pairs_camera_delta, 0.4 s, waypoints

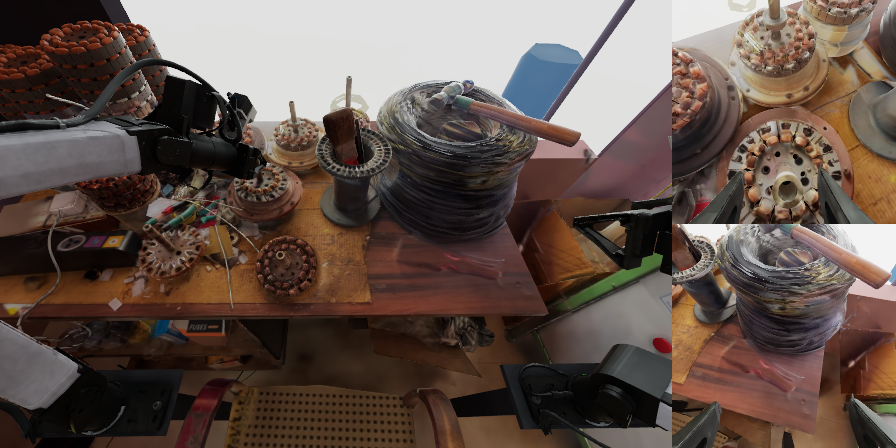R 353 -10 345, -21 -27 94, 97 -20 15, 90. L -184 -140 598, 30 -13 94, 91 34 -25, 51. Camera 549, 1 -59 -81

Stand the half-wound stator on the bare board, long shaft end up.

R: position x=+3 y=-3 z=-11 rotation rx=+1.5 ry=-0.6 rz=-0.1 grip=+1 | L: position x=+1 y=-1 z=+0 rotation rx=+0.2 ry=+0.1 rz=+0.2 grip=-1
